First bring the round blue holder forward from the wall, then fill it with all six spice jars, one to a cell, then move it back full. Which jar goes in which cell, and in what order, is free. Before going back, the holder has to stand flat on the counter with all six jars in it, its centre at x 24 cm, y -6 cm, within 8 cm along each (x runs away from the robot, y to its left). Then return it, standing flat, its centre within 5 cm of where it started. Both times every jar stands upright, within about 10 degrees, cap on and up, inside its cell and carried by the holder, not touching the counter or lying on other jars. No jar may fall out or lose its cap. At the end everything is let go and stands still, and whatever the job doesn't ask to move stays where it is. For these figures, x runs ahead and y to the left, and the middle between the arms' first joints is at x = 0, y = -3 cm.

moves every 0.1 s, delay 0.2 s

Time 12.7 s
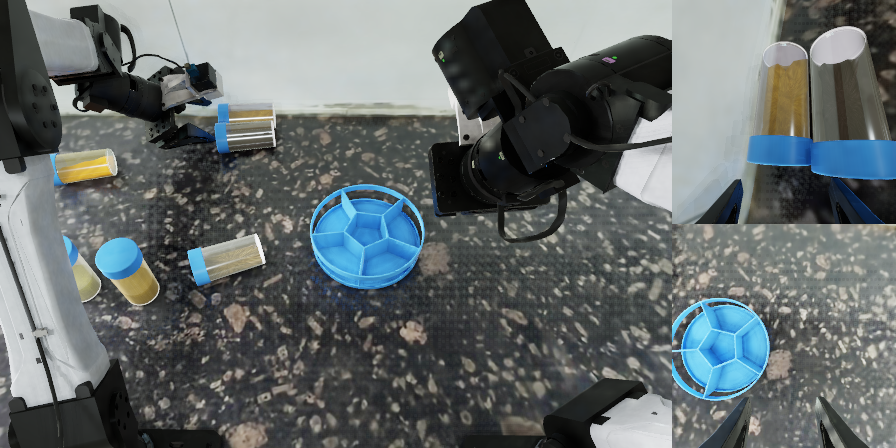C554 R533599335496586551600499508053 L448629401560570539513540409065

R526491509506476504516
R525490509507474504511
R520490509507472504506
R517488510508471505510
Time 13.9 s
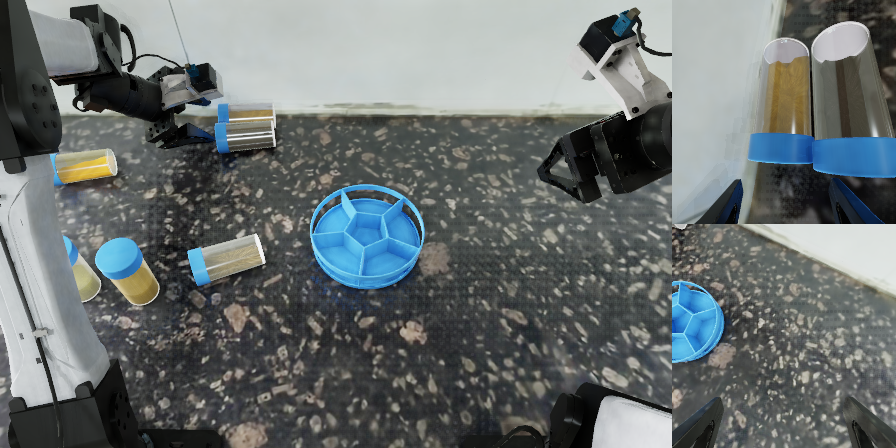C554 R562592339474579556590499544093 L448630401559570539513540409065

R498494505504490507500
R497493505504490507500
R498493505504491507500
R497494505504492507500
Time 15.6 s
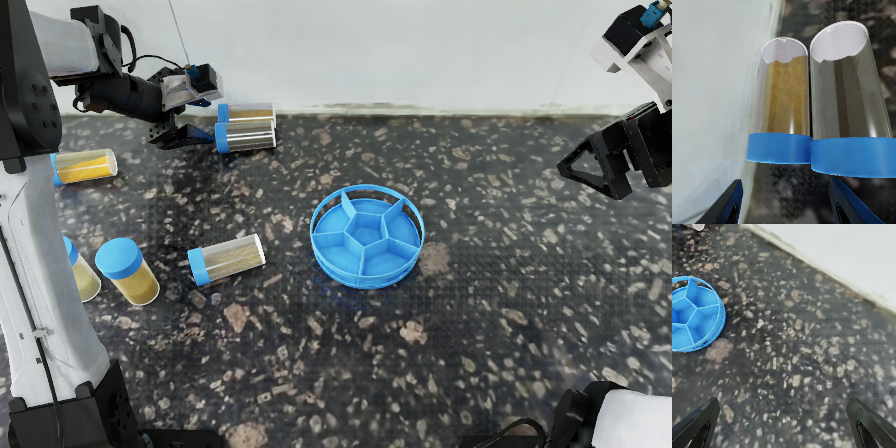C554 R566590340467577555586499552094 L448630401559570539513540409065

R493498505503496506500
R494498504503497506500
R494497504503497505500
R495497504502498505500
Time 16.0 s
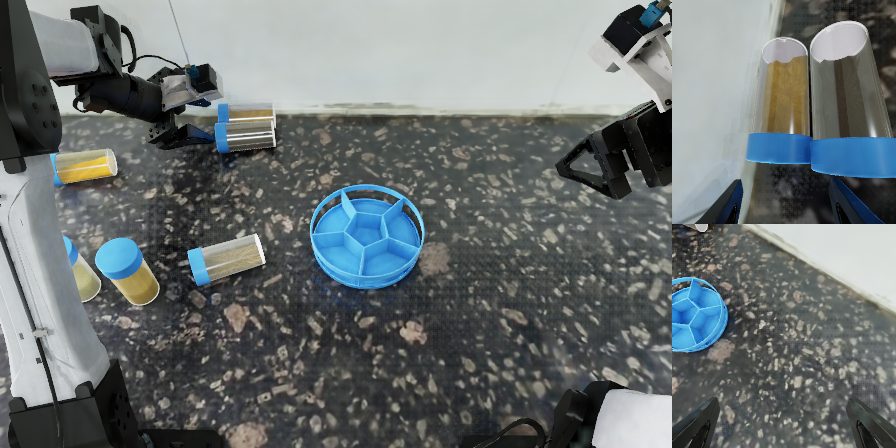C554 R566590340466576555585500553094 L448630401559570539513540409065

R495498504502498505500
R495498504502498505500
R495497504502498505500
R495497503502498505500
R495497503502498505500
R495497503502498504500
R495497503502498504500
R495497503502498505500
R495497503503498505500 L503500501
R495497503502498504500 L506500501
R495497503502498504500 L508500502
R495497503502498504500 L511500502
R495497503502498504500 L512499503
R496497503502498504500 L511499502
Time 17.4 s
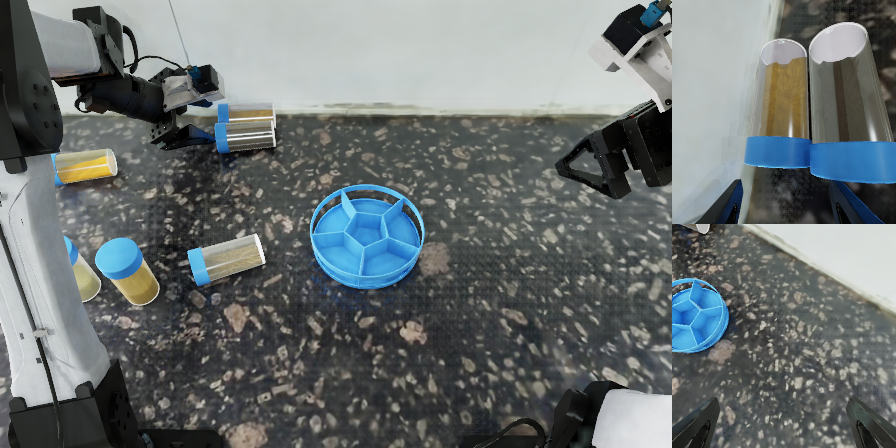C554 R566590340465576555585501553094 L449630401560570539512540409065

R496498503502498504500 L510498503
R496498503502498504500 L510497503
R496498503502498504500 L511497503
R497498503502498503500 L512497502
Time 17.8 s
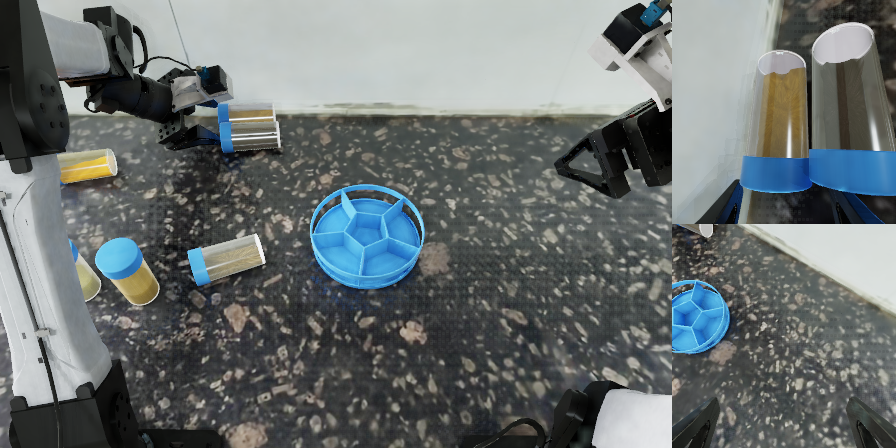C554 R565590340465576555585501553094 L452631401559570539512540409065

R497499503502498503500 L512497502
R497499503502498503500 L512497502
R497499503502498503500 L509497501
R497499503502498503500 L507497500
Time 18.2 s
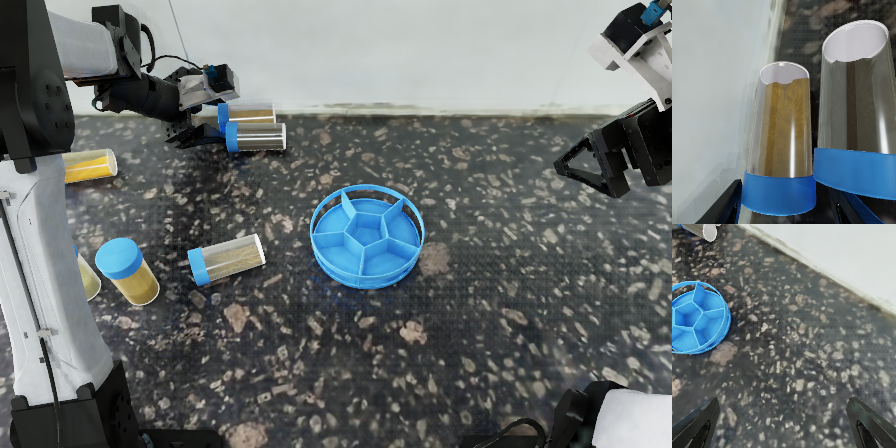C554 R565590340464575555585502553094 L454631402560570539512540409065

R497499503502499503500 L504497499
R498499502 L503497499
R499499502 L503497499
L503497499
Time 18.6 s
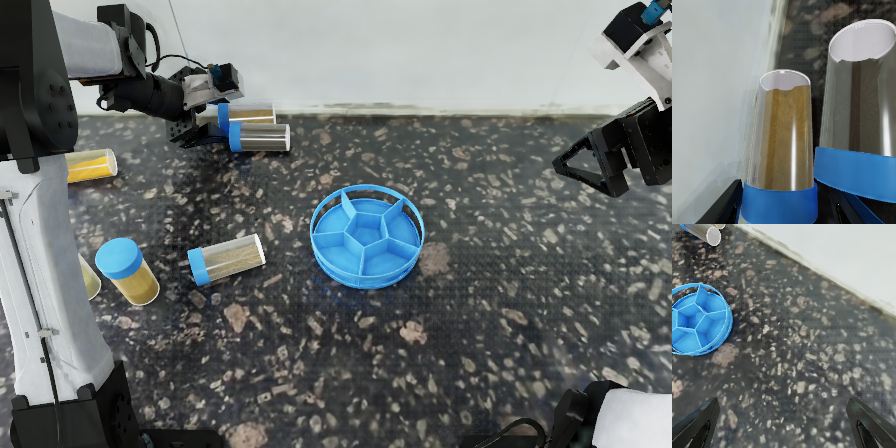C554 R565589341463575555584502554094 L455631402560570539512540409065

L503497499
L503497499
L503497499
L503497499
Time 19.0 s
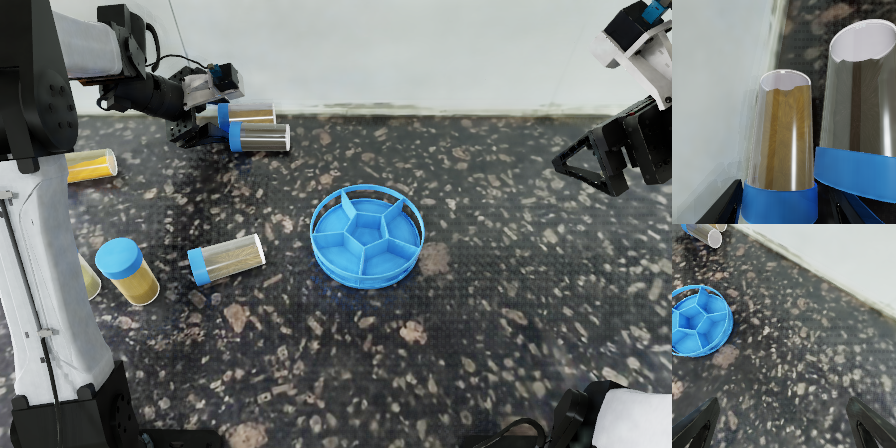C554 R564589341462574556584502554094 L455631402560570539513540409065

L502497499
L501497499
L501497499
R500502499 L501497499
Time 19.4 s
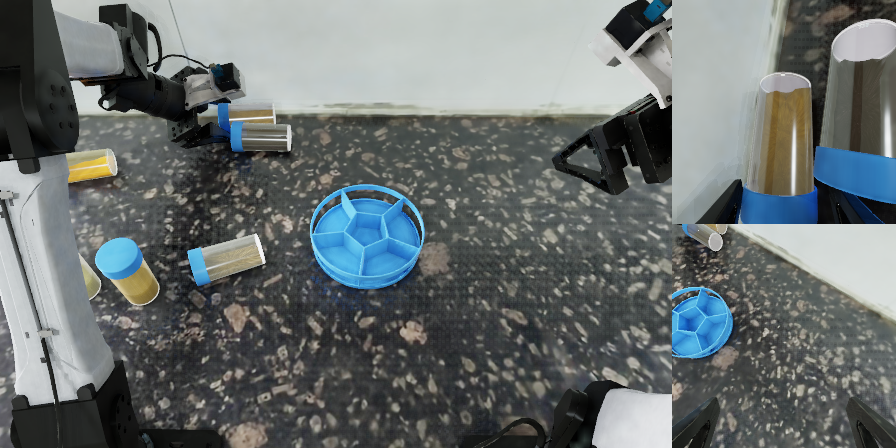C554 R564589341462573556584502554094 L456631402559570539513540409064

R500502499 L500497499500500501460
R500502499 L500497499500500501460
R499502499 L501498497499500500460
R499502499 L501498497499500500460
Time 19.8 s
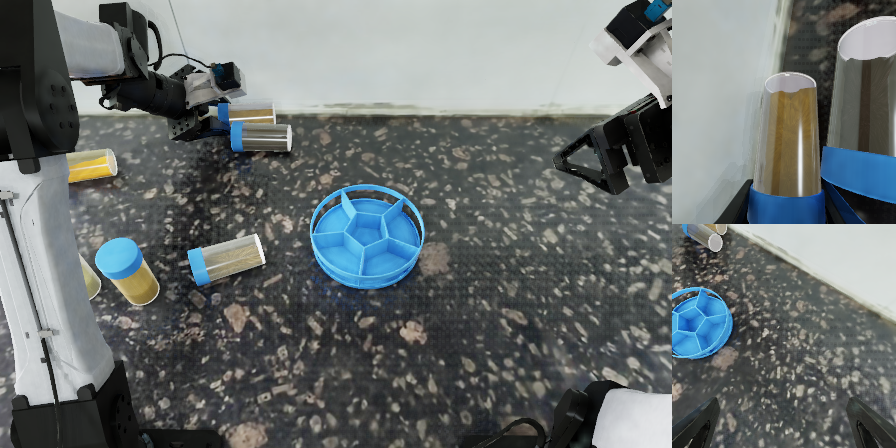C554 R565589341462573556584502554094 L456630403559570541513542410048

R499502499 L501498497499500500460
R499502499 L499487493
R499502499 L498476489
R499502499 L497464485
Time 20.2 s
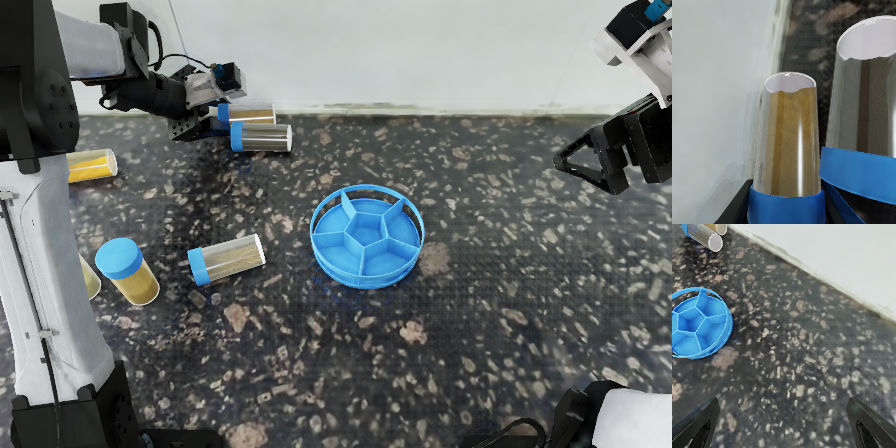C554 R565589341462573556584502554094 L456630403559570541513542410048

L496453485500499500490
L497451483499491502490
L499456479497483504490
L501464476495477505490
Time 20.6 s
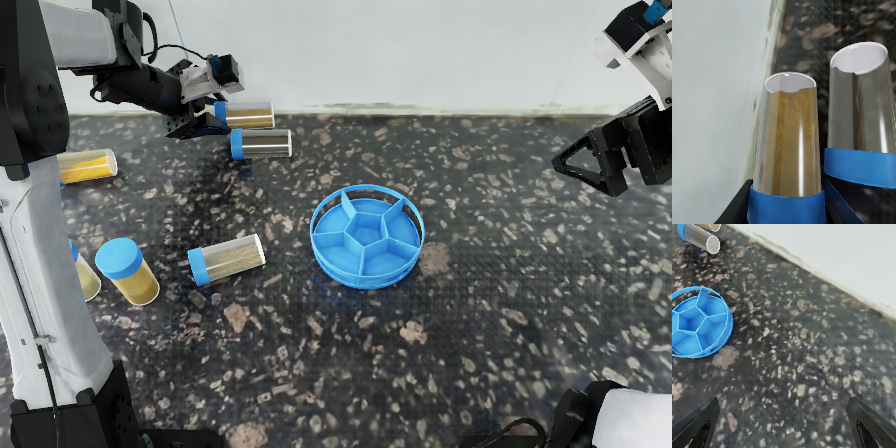C554 R564589341462573556584503554094 L456624398558572538513538408048

L504468480494474506490
L503471486494472506490
L500473489494470506490
L500477488493469505490
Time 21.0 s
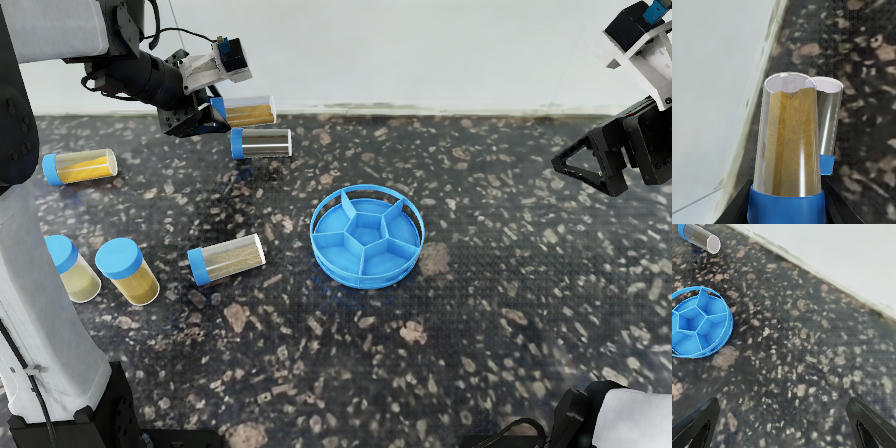C554 R564589341462573556584503554094 L459615389546579542527532409048

L501480487492468505490
L503482487491468504490
L504483487491468504490
L504483489491468503490
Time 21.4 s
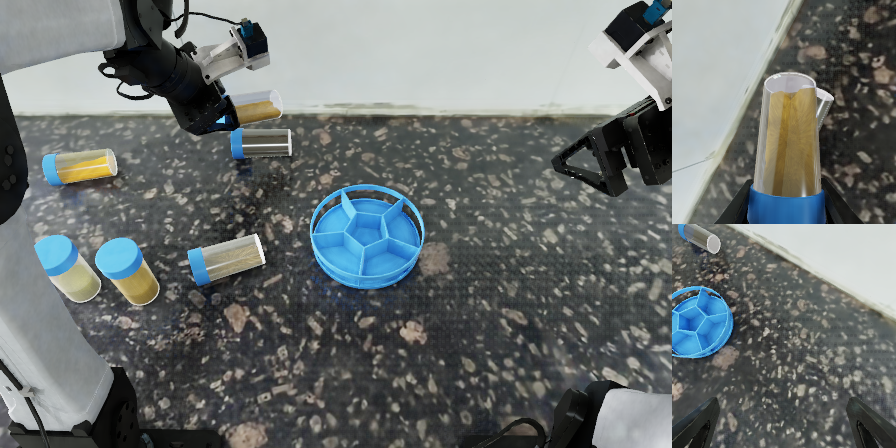C554 R564589341462573556584503554094 L463611383527586543550526418048

L505480492492467503490
L507476496493467502490
L508478495493468502490
L509485493490468501490
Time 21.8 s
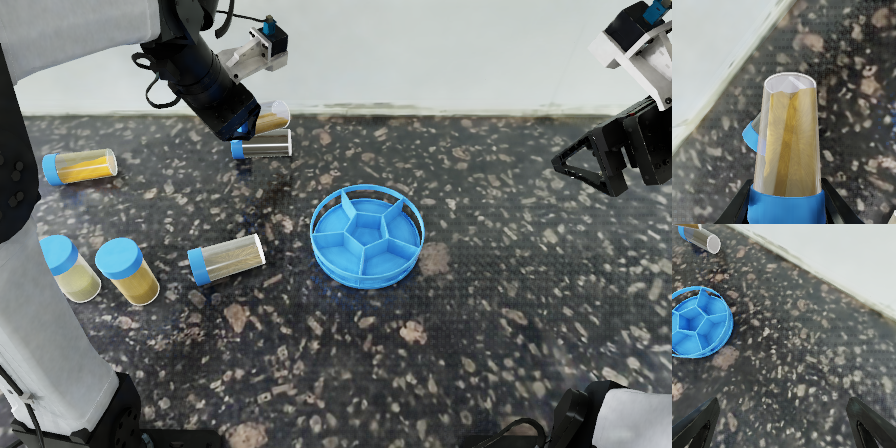C554 R564589341462573556584503554094 L467610378513592537567519429048

L508493491488468500490
L509496489487468500490
L509495488487468499490
L511492488487469499490
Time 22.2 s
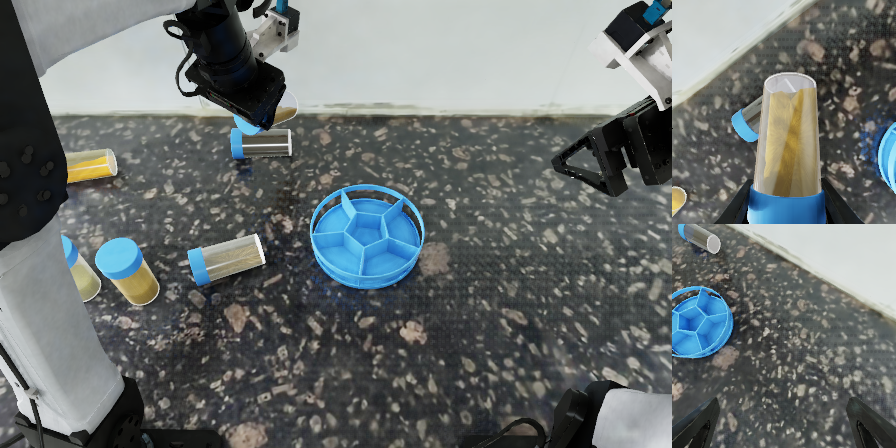C554 R564589341462573556584503554094 L473606375503596529586512450048

L511492488487469498490
L511493486487469497490
L512494484487469496490
L514494484487470495490
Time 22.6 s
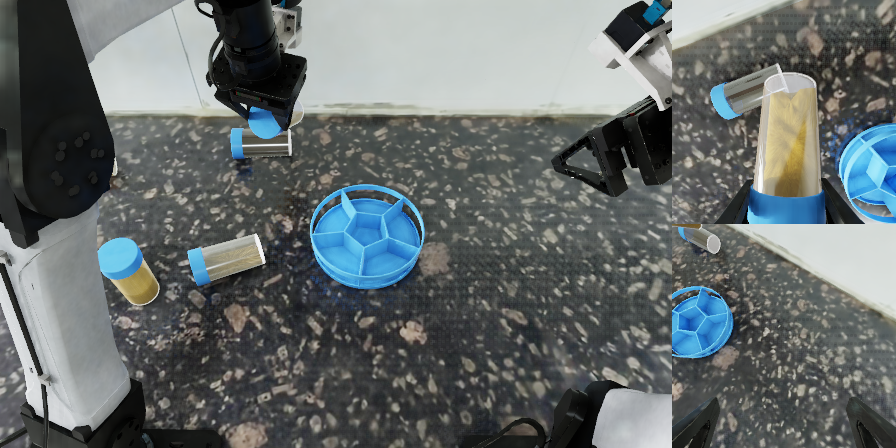C554 R564589341462573556584503554094 L478604372498599517596506474048

L517494484487470493490
L518494484487471492490
L518495483487471491490
L519494484488471490490
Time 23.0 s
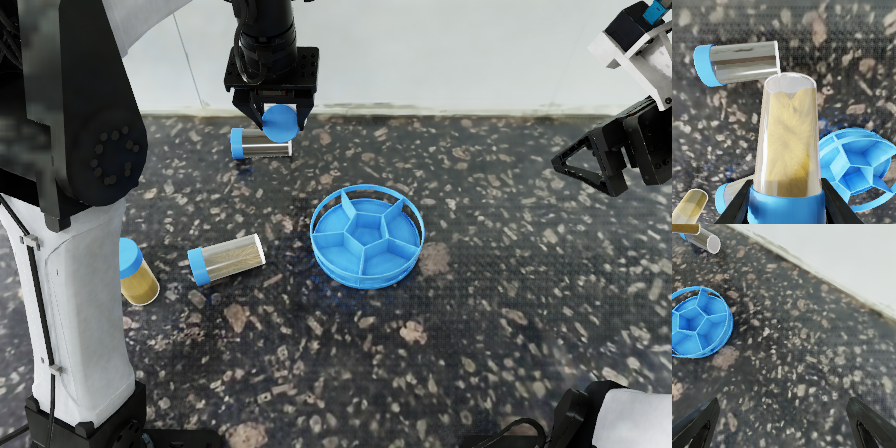C554 R564589341462573556584503554094 L483603368501600506600499501048

L520494485488471489490
L521493487488471489490
L522493489488472489490
L523493491487472489490
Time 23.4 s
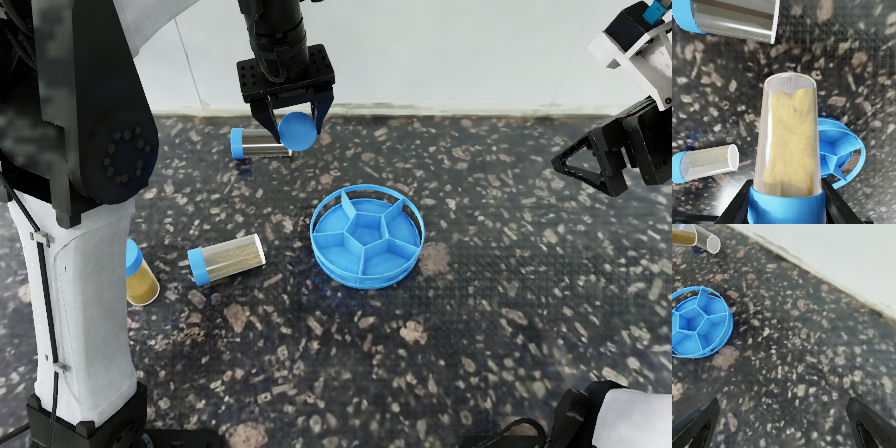C554 R564589341462573556584503554094 L487602363508600497597493524048

L523494491486473488490
L523494492485474488490
L522494493485476489490
L522494494484477489490
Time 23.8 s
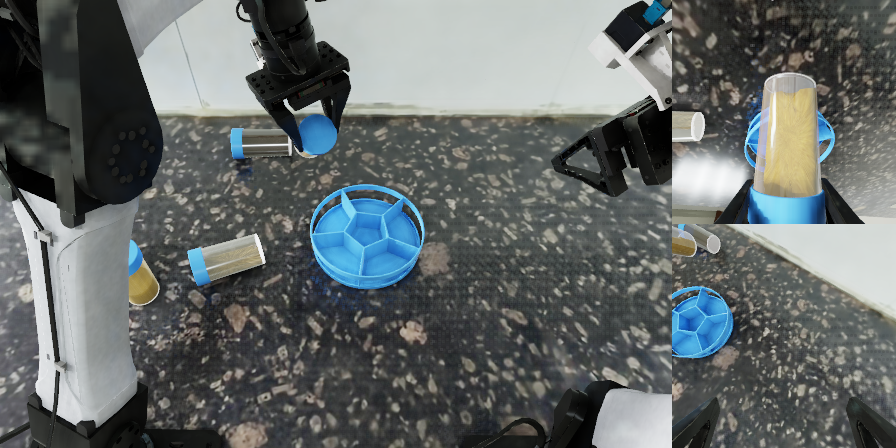C554 R564589341462573556584503554094 L493601360520597490586487549048

L522494496483478489490
L522493497483478488490
L521492497482479487490
L520491498482479486490
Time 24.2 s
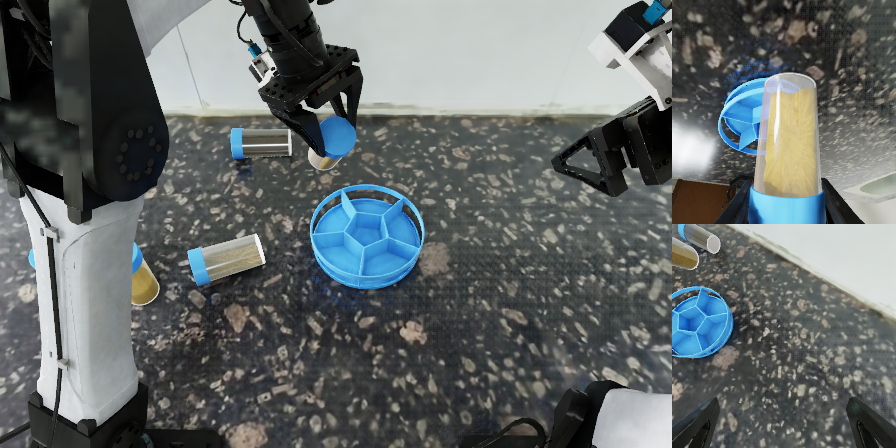C554 R564589341462573556584503554094 L499601357532593483572488568048

L520492500482479485490
L520494501483478484490
L519496502483478484490
L519494503484478483490
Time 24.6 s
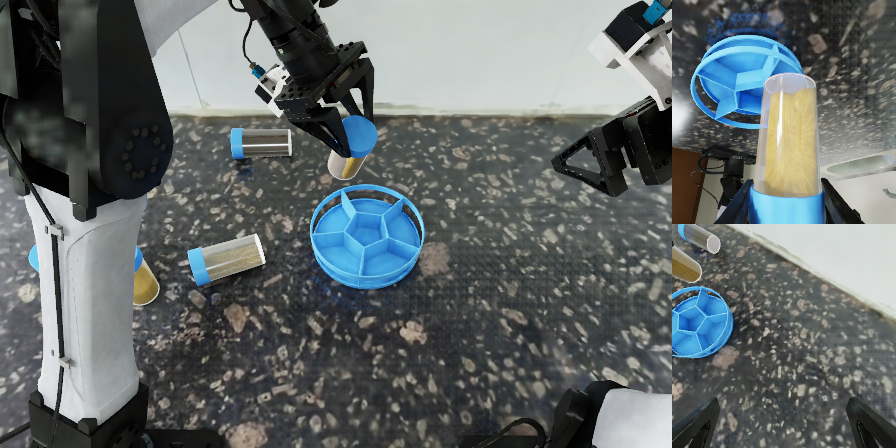C554 R564589341462573556584503554094 L506600355548584475555493583048

L520487505488478481490
L515486506493483484490
L510485508498488487490
L507486511501492490490
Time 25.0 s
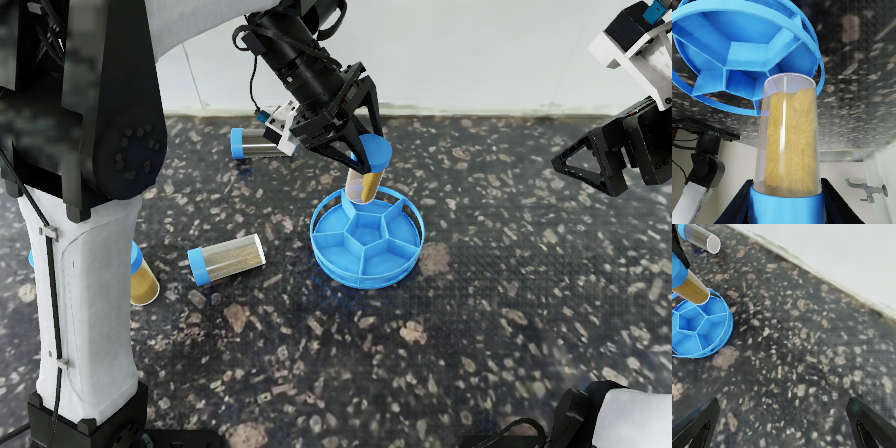C554 R564589341462573556584503554094 L511605352561574472538504593048

L504490509501494492490
L502492507501495493490
L501493506501496493490
L501490506501497493490
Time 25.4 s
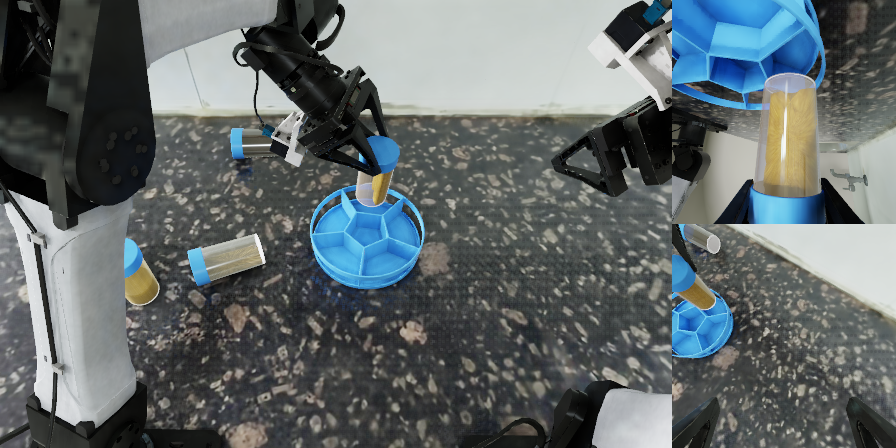C554 R564589341462573556584503554094 L513607353565571475533503594048

L500487506502497494490
L500485506502498494490
L499485504501498495490
L499484504501498495490
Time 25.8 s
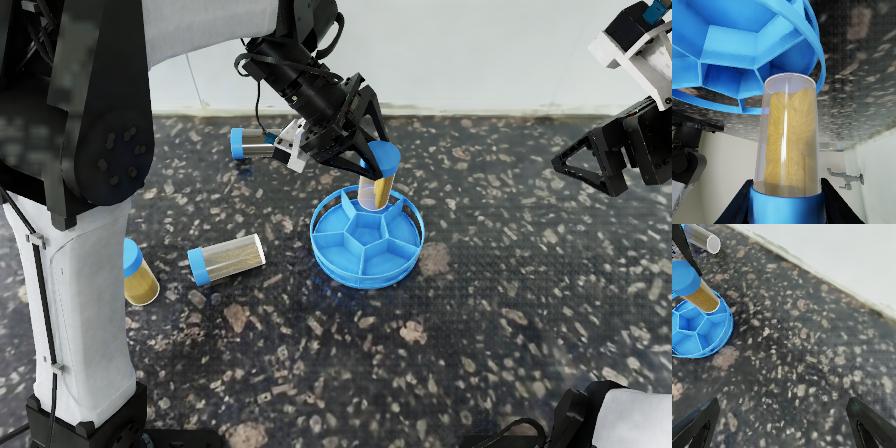C554 R564589341462573556584503554094 L513608354567571476532503595048

L499484504501498495490
L499484504501498495490
L498484504501498495490
L498484503501498495490
L498484503501498496490
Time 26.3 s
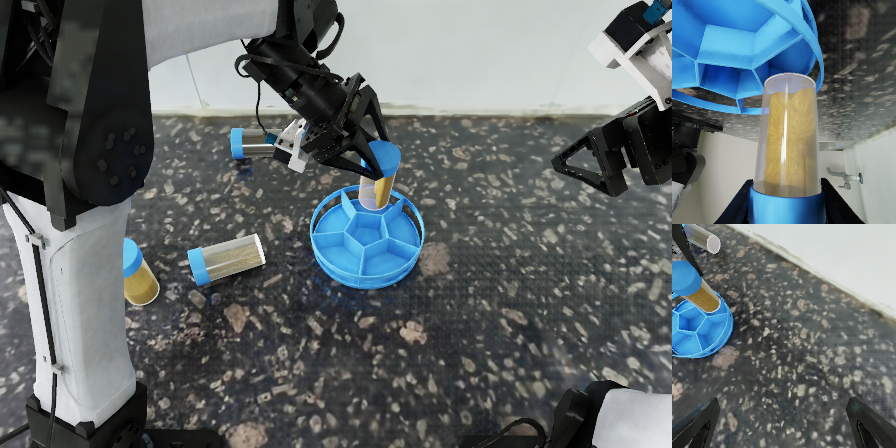C554 R564589341462573556584503554094 L513608354567570476531502595048

L498484503501499496490
L498484503501499496490
L498484503501499496490
L498484503501499495490
L498484503501499496490
L498484503501499496490
L498484503501499496490
L498484503501499496490
L498484503501499496490
L499485503501499496490
L500486503502499496490
L502490502502500497490
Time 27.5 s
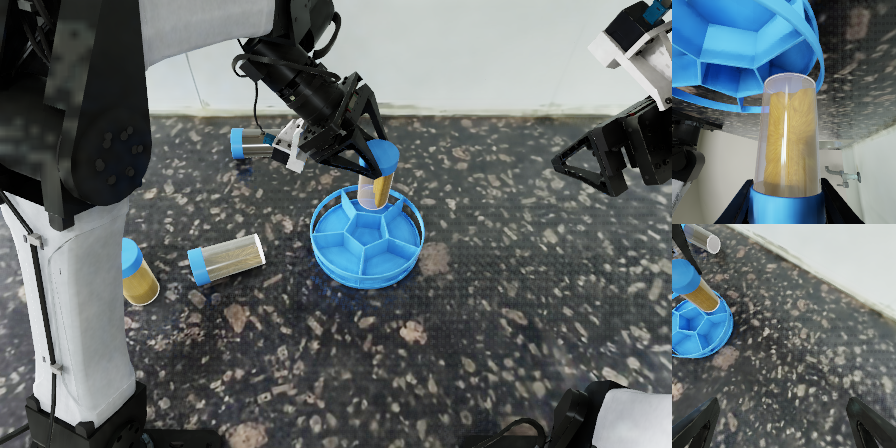C554 R564589341462573556584503554094 L512607354568569477530503595048

L502494501
L501497502
L501498502
L501498502
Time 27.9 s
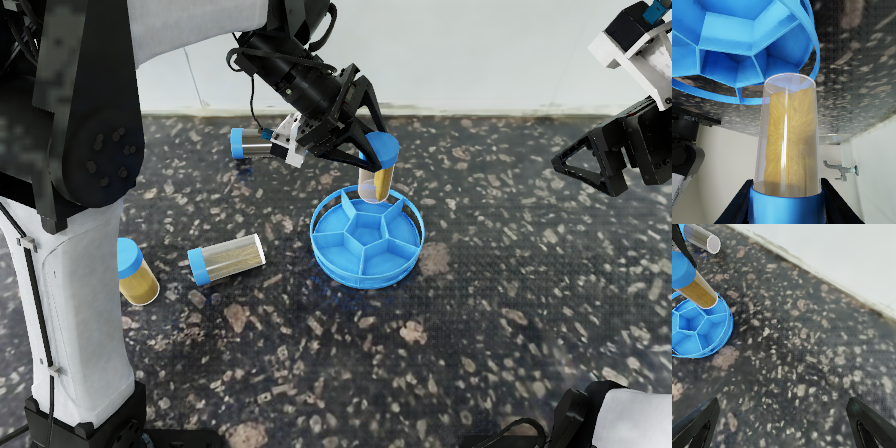C554 R564589341462573556584503554094 L513605354570568477530501595048

L499499501500500499490
L497501500499500498490
L497503499
L498506499
L499509498
L500510498
L501510499
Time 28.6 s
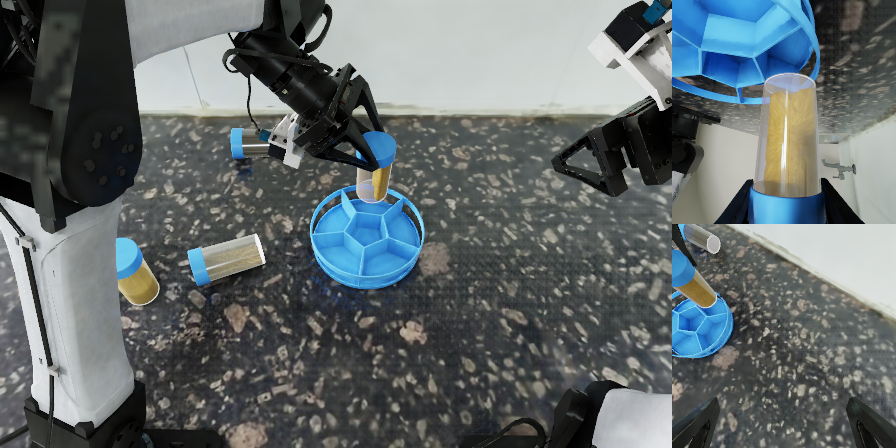C554 R564589341462573556584503554094 L512605355570567477529502596048

L501510500
L501510501
L501511500
L501513500
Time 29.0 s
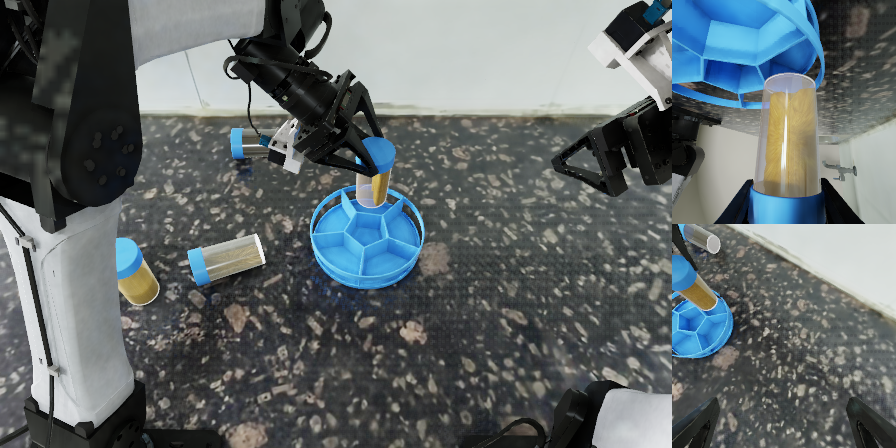C554 R564589341462573556584503554094 L512607354570567477529502596048

L501514500
L501513500
L501514500
L500515500
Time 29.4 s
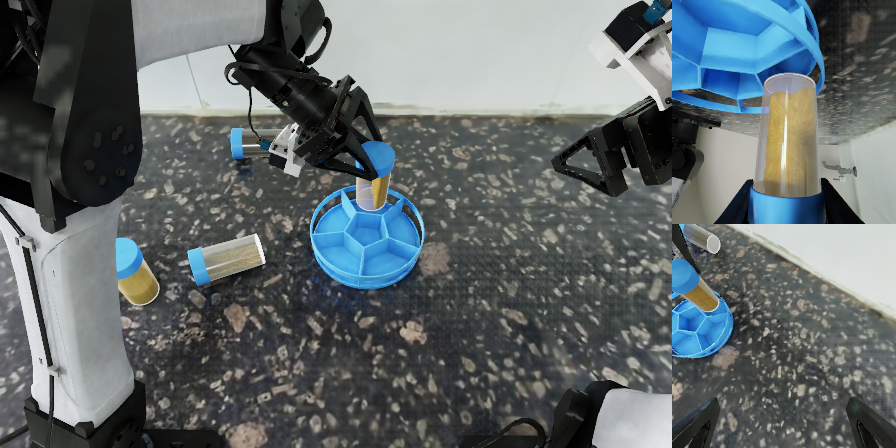C554 R564589341462573556584503554094 L512609354571567477529502596048

L501515500
L501516500
L501517500
L501517500
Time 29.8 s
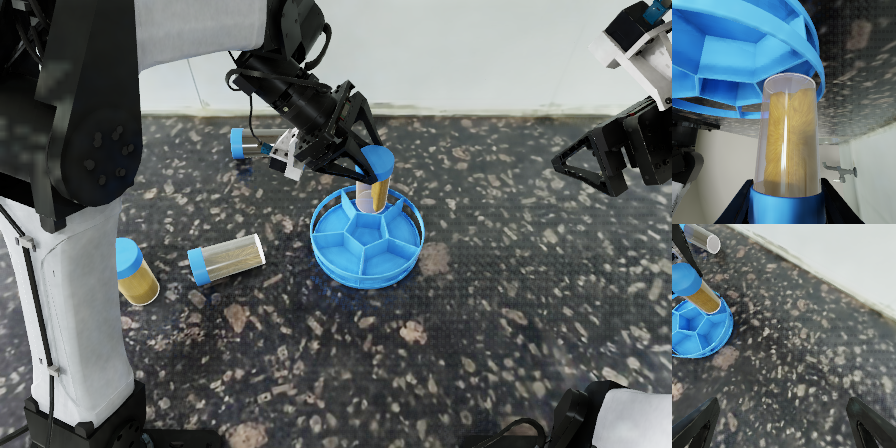C554 R564589341462573556584503554094 L512611354571567478529501596048

L501518500
L501519500
L501517499
L501516499
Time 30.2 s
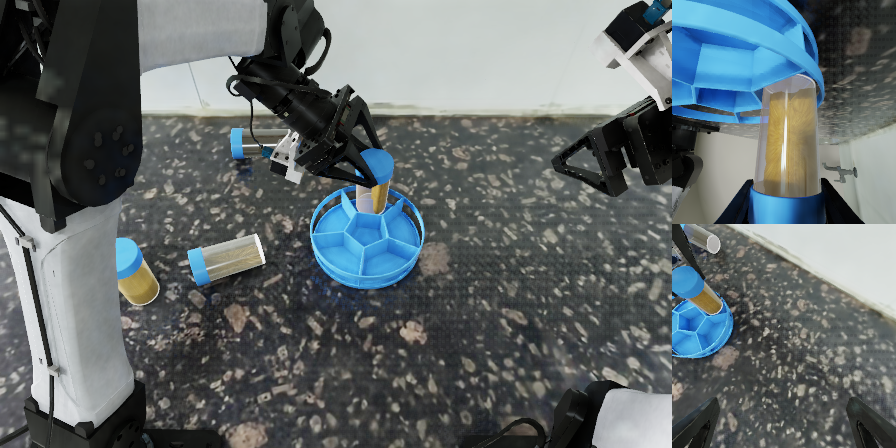C554 R564589341462573556584503554094 L512613354571567478529500596048

L500514499
L500514499
L500514499
L500514499
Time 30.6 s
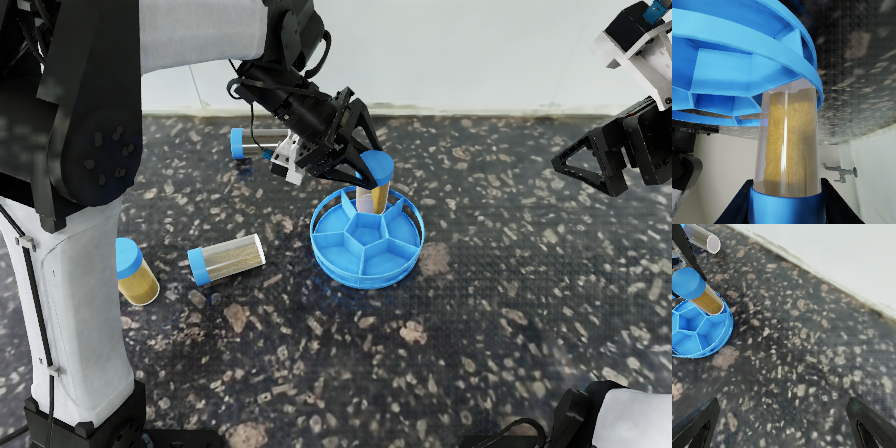C554 R564589341462573556584503554094 L512613354571567479529500596048

L500514499
L500514499
L500514499
L500513499
L500511499
L500505499
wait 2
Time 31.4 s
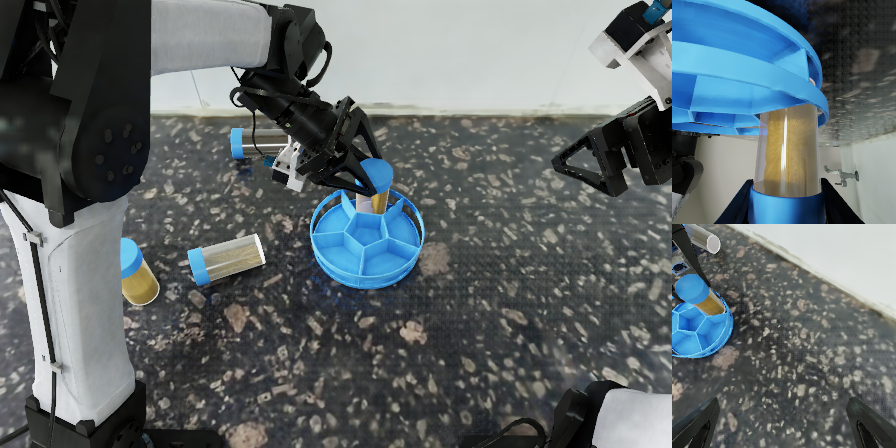C554 R564589341462573556584503554094 L512616354571567477530502595048

hold
L500500500
L500502500
L500502500500500500514
L500502500500500501510
L500501500500500501509
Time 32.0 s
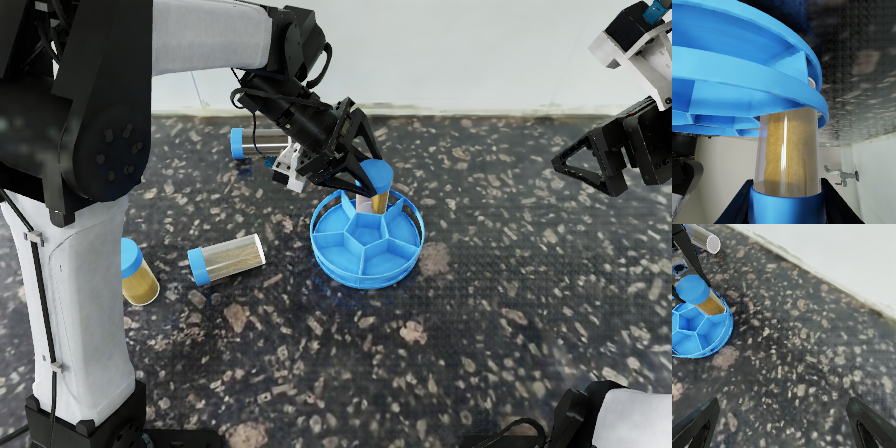C554 R564589341462573556584503554094 L512617354571567477530501595048

hold
hold
hold
L496488501
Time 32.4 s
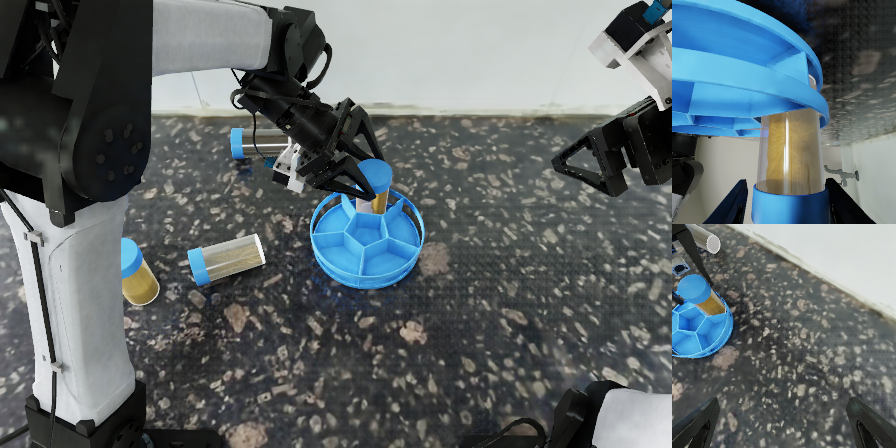C554 R564589341462573556584503554094 L512617354571567477530501595058

L492475502
L486462505
L481454507501499501500
L478462505501499503500
L478472501501499504500
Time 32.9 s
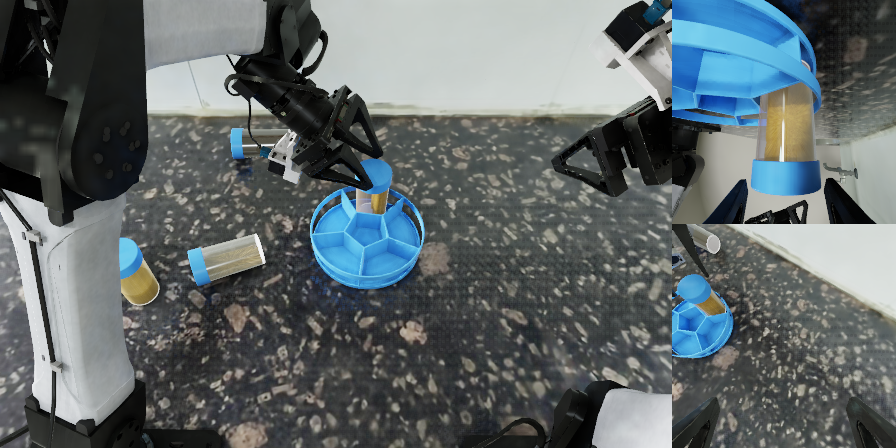C554 R564589341462573556584503554094 L509610357571567478529501596058

L470482502503497508500
L461487507505496511500
L465487508507496510500
L462486511508496511500
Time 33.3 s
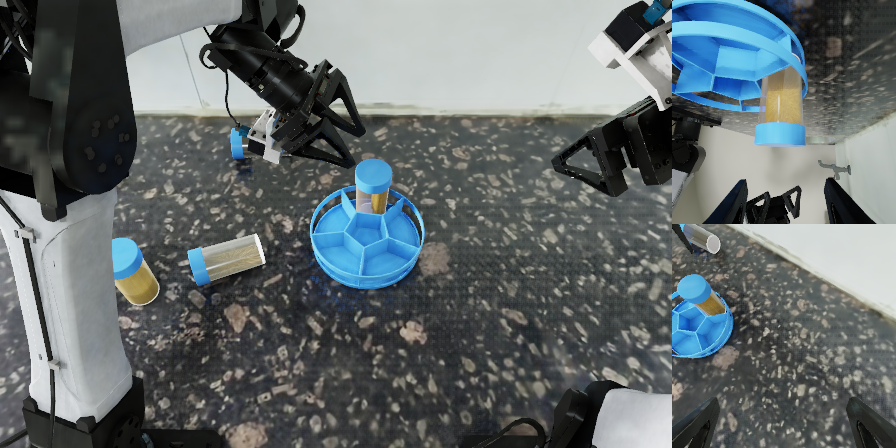C554 R564589341462573556584503554094 L503606358570568478527503596058

L461488512509495512500
L466488510508496511500
L468489509508496510505
L472489508508497510505
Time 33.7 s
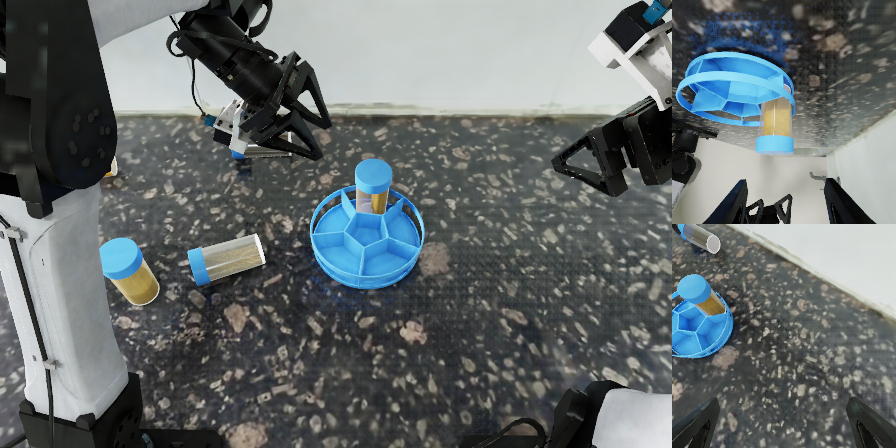C554 R564589341462573556584503554094 L491606363564576486520501598058

L466490511508496511508
L458491515509494513505
L463490513508495512500
L461492514508494513506
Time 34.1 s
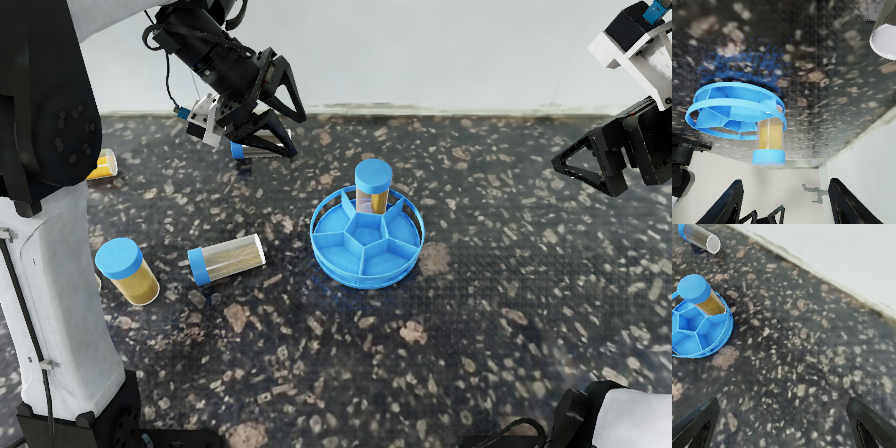C554 R564589341462573556584503554094 L482607366559581491516499599066

L461493515509494514506
L458495517509493514500
L458496520509493514500
L462497521509493514500
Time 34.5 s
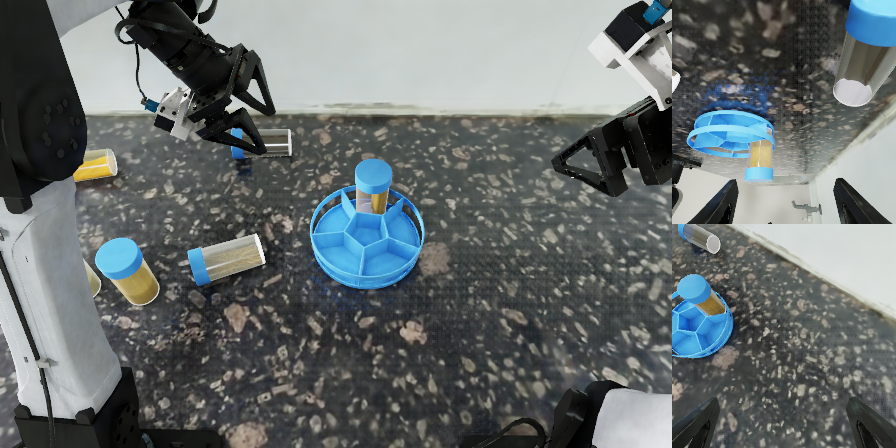C554 R564589341462573556584503554094 L473608370552585497510498599072

L467500522509494513500
L468505524508493513500
L473510525507493511500
L478513525505494510500
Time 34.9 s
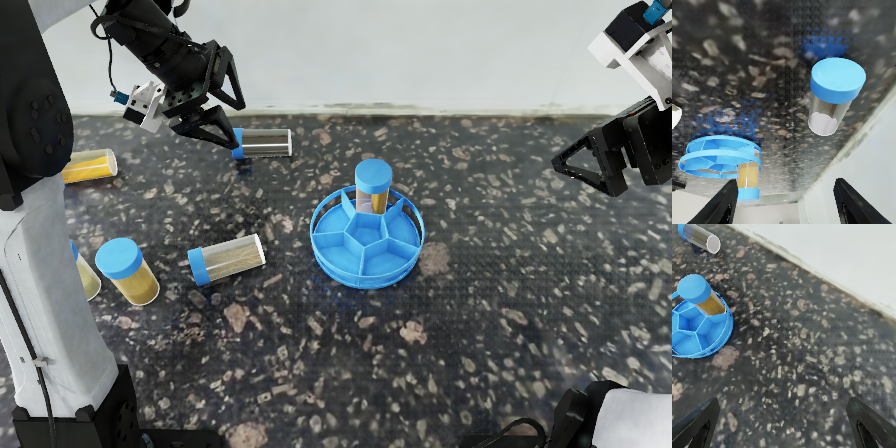C554 R564589341462573556584503554094 L463610374543590505504493600072

L483515523504495509500
L486512521503495508500
L490508518503496506500
L492504517503496505500
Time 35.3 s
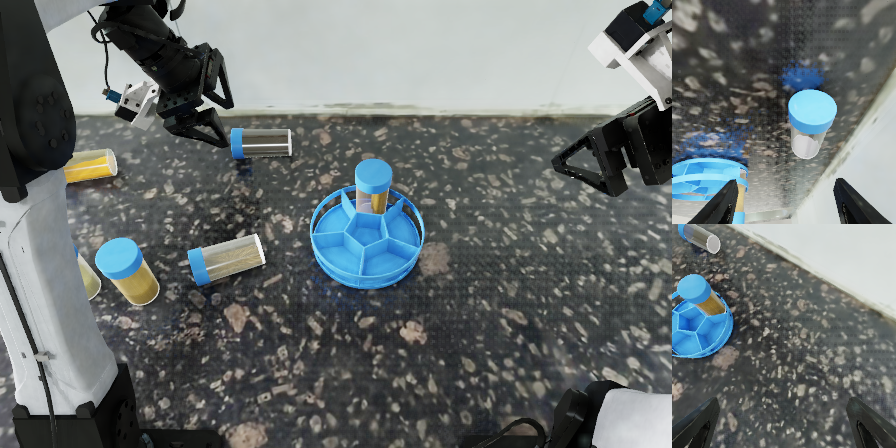C554 R564589341462573556584503554094 L458615380537592509501490600072

L494504515503497504500
L495504514503497504500
L496504513502498504500
L496504513502498504500
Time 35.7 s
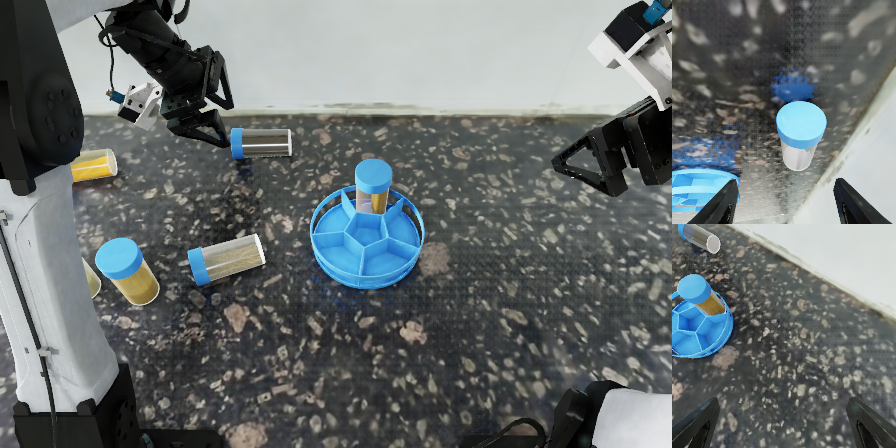C554 R564589341462573556584503554094 L458617383536593510500489599072

L497503512502498504500
L496501509502498504500
L496498507502498504500
L495497507502498503500
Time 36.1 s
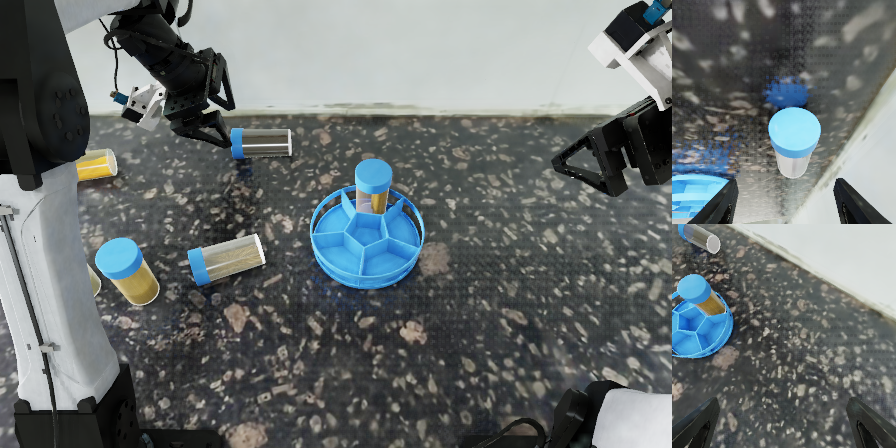C554 R564589341462573556584503554094 L458619384536593510500489599072

L495497507502498503500
L496497507502498503500
L497498506502498503500
L497498506502498503500
L496498506502498503500
L496498505501498503500
L496498505501498503500
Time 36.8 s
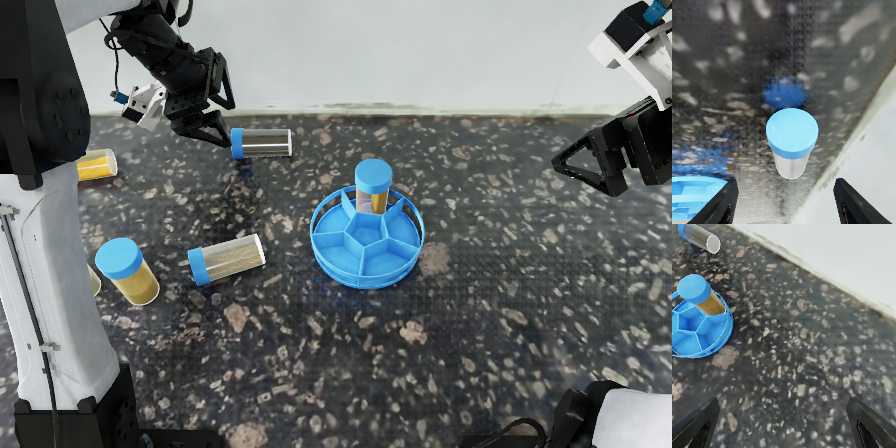C554 R564589341462573556584503554094 L458619385536593511500488599072

L497498505501498503500
L497498505501498503500
L497498505501498503500
L496498505501498503500
L496498505501498503500
L496498504501498503500
L497499503501499503500
L497499503501499503500
